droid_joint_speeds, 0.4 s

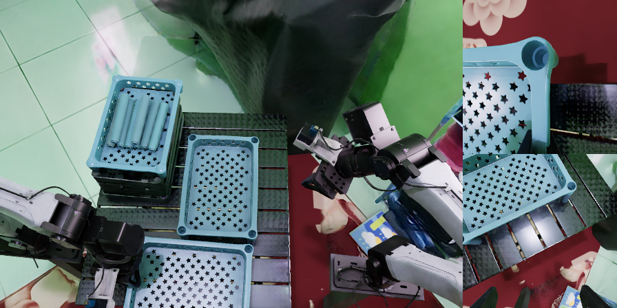R joints 34 57 52 -56 -18 -29, 172 -222 182, 21 52 -83, 92 -39 -1, 75. L joints -97 73 32 -27 16 83, -78 147 46, -32 -34 -88, -1 93 -36, 12. Camera -223 -80 950, 48 4 -88, 10 -99 1

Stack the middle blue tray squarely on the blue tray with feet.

[0.00, 0.00, 0.00, 0.00, 0.00, 0.00, 0.20, -0.14, -0.01, 0.62, -0.39, -0.48, -0.98, 1.00]
